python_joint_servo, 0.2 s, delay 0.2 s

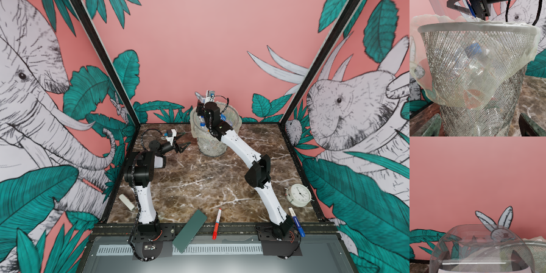R joints 39 139 144 -8 28 14, 587 57 354, 98 18 -6, 16 -96 -21, 60. L joints -2 121 56 83 65 -17, 456 166 190, 43 -89 13, -90 -43 2, 78. Camera -101 61 890, 63 -1 -78, -1 -100 0
right.servo_j([0.684, 2.429, 2.519, -0.144, 0.494, 0.243])
right.gripper.move(0.060)
left.servo_j([-0.039, 2.107, 0.970, 1.450, 1.135, -0.295])
left.gripper.move(0.078)

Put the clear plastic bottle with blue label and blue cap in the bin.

right.servo_j([0.689, 2.472, 2.548, -0.206, 0.543, 0.286])
right.gripper.move(0.054)
left.gripper.move(0.079)
